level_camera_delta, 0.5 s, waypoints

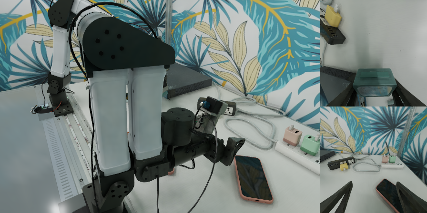R 175 317 436, 83 7 56, 56 -1 -83, 93. L -5 357 759, 40 92 2, -81 36 -45, 61. Camera 432, 0 48 88, 100 0 0

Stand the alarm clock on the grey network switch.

L527472541477463458459
